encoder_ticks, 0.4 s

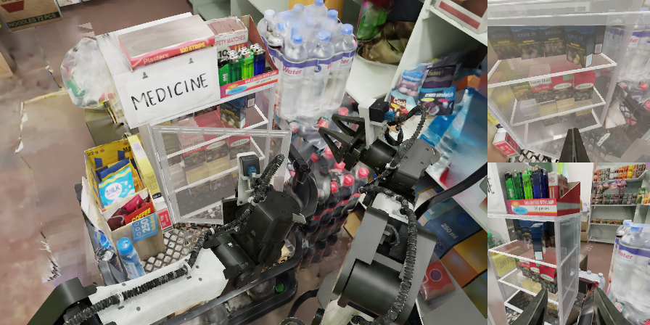R joints -46 85 44 63 -76 21, 345 -351 307, 85 51 9, 52 -86 1, 46. L joints -69 100 73 4 -62 -19, 301 -140 259, 98 -9 -18, -10 -99 -2, 0. Camera -127 -4 855, 60 -20 -77, -30 -95 1
1523,3011,2547,2761,1184,2287,46,1262,3185,2881,2095,1345,1834,0

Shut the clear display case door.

1456,2961,2571,2517,1149,2138,46,1262,3185,2881,2095,1345,1834,0
